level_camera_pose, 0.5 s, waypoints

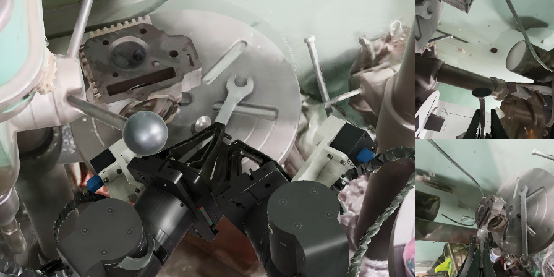R 26 757 441, -32 26 91, 48 87 -8, 4. L 5 766 464, 54 -4 84, -36 -91 19, 14. Camera 1386, -1 86 52, 100 1 0
R507689360468526591548587492004 L501692366554496584464409519014

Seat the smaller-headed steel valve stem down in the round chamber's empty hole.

R507689360468526591548587492000 L501692366554496584464409519013
